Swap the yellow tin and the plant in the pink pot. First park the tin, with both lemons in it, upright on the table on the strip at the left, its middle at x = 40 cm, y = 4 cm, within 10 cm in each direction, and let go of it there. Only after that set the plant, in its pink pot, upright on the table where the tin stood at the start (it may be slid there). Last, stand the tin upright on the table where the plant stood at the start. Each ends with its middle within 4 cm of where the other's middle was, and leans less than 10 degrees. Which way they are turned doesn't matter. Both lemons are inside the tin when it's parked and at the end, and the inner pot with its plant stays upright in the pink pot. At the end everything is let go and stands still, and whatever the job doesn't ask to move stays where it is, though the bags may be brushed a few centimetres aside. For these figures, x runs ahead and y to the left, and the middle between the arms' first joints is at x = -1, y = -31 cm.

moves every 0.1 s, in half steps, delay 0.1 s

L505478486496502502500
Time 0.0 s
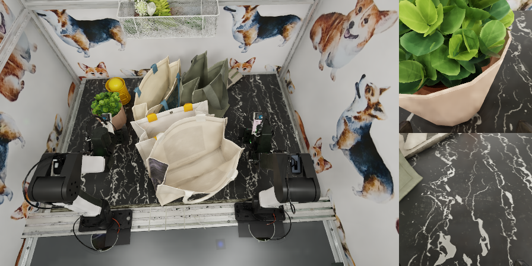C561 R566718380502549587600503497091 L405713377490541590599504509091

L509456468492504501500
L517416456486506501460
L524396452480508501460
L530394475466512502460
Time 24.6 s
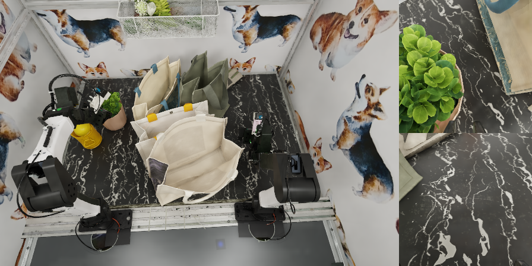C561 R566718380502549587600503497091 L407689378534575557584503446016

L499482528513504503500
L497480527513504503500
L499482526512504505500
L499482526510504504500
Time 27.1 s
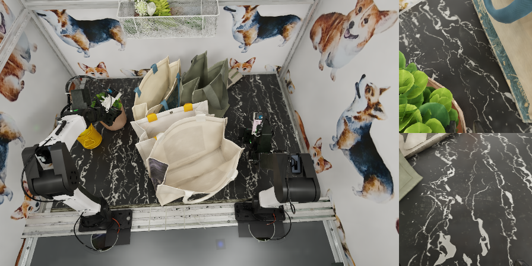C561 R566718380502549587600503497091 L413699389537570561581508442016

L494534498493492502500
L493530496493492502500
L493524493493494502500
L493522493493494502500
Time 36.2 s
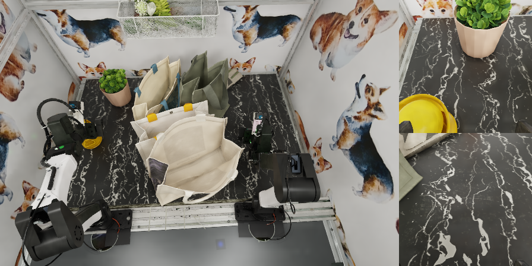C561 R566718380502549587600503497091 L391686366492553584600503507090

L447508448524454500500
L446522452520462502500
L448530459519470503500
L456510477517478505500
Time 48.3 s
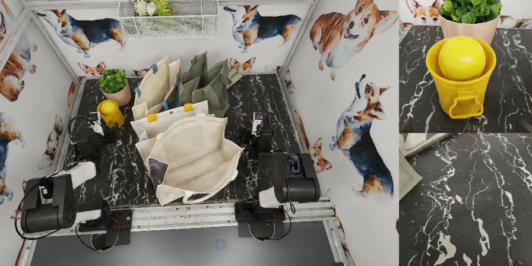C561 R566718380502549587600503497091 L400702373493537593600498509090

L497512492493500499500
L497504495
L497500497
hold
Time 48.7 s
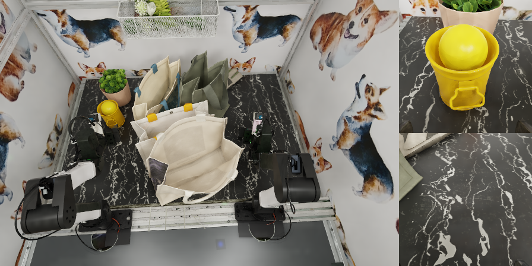C561 R566718380502549587600503497091 L400705371492541591600498509090

hold
L503496500
L503496500
hold
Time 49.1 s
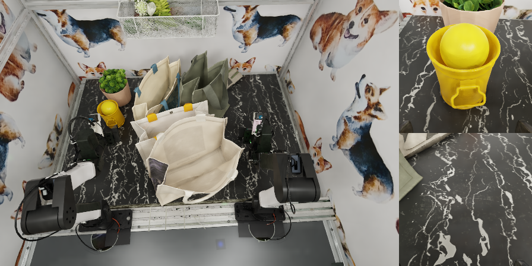C561 R566718380502549587600503497091 L400705371492542591600498509090

hold
hold
hold
hold
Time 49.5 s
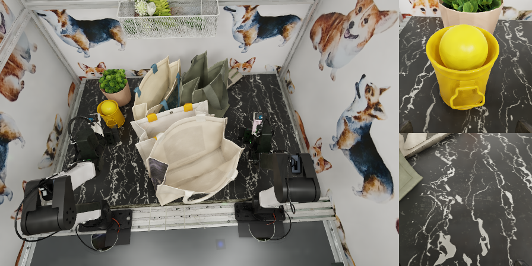C561 R566718380502549587600503497091 L400705371493541591600498509090

hold
hold
hold
hold
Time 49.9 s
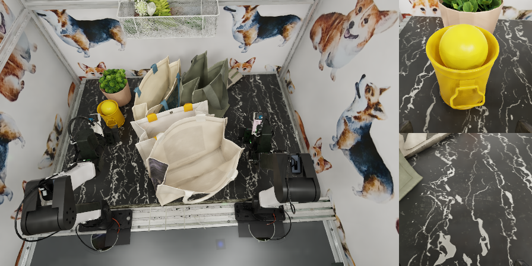C561 R566718380502549587600503497091 L400705371493541591600498509090

hold
hold
hold
hold
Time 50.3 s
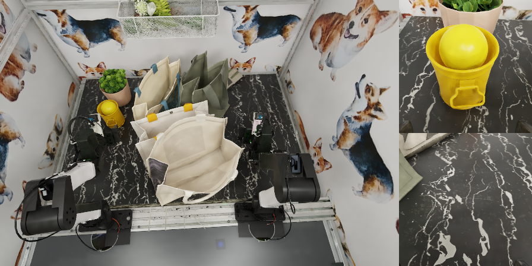C561 R566718380502549587600503497091 L400705371493541591600498509090

done
